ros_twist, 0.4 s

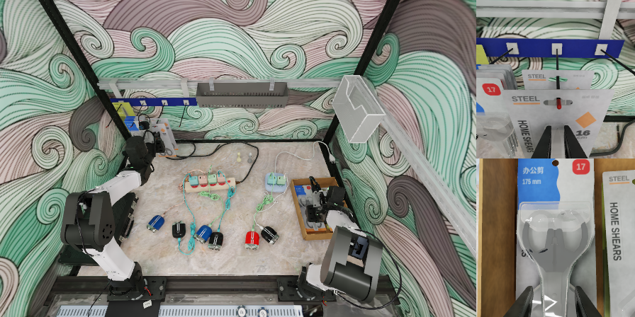R 281 -384 39, 45 5 -89, 5 -100 -3, 42. L 549 299 262, 99 0 -12, 1 -100 1, 12. Camera -108 -69 883, 64 1 -77, 0 -100 -1

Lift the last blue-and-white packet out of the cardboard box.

right_twist: {linear: {x: -0.004, y: 0.000, z: -0.001}, angular: {x: 0.00, y: 0.02, z: 0.00}}
right_gripper: {position: 0.023}
left_twist: {linear: {x: 0.070, y: -0.001, z: -0.010}, angular: {x: 0.00, y: 0.00, z: 0.00}}
left_gripper: {position: 0.007}
